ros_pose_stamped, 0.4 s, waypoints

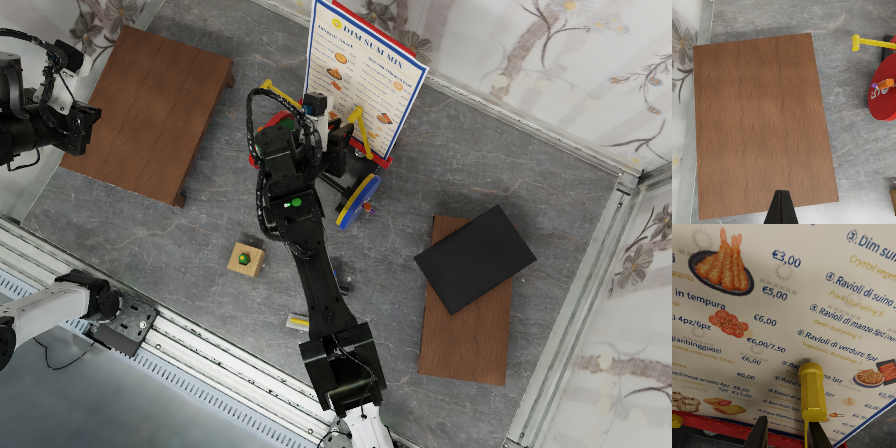R 501 28 180, 91 -14 -39, -1 -94 33, 25. L 298 369 294, 57 1 -82, 2 -100 0, 0. Camera 203 -118 1022, 16 9 -98, 46 -89 -1
right_pose: {position: {x: 0.5005, y: 0.0279, z: 0.1800}, orientation: {x: 0.830, y: 0.088, z: 0.533, w: 0.143}}
right_gripper: {position: 0.0252}
left_pose: {position: {x: 0.2984, y: 0.3694, z: 0.2939}, orientation: {x: -0.954, y: -0.009, z: -0.299, w: 0.001}}
left_gripper: {position: 0.0000}

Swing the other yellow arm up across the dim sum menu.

right_pose: {position: {x: 0.4856, y: 0.0234, z: 0.2026}, orientation: {x: 0.828, y: 0.068, z: 0.541, w: 0.130}}
right_gripper: {position: 0.0257}
left_pose: {position: {x: 0.2984, y: 0.3694, z: 0.2942}, orientation: {x: -0.954, y: -0.009, z: -0.300, w: 0.002}}
